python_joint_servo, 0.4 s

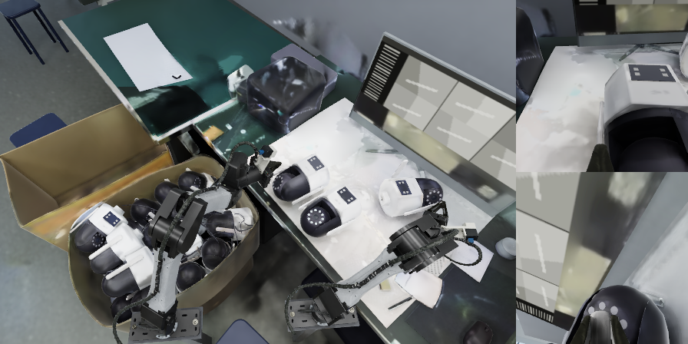R joints -66 130 49 85 -27 70, 275 -665 103, 78 -63 5, -20 -32 -93, 17. L joints -31 126 75 35 30 7, 462 -146 130, 47 -86 -22, -88 -48 1, 0. Camera -126 -44 981, 55 -3 -83, -7 -100 -1
right.servo_j([-1.156, 2.269, 0.847, 1.477, -0.479, 1.216])
right.gripper.move(0.017)
left.servo_j([-0.543, 2.196, 1.316, 0.619, 0.515, 0.119])
left.gripper.move(0.000)

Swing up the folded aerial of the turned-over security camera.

right.servo_j([-1.153, 2.269, 0.841, 1.490, -0.473, 1.207])
right.gripper.move(0.012)
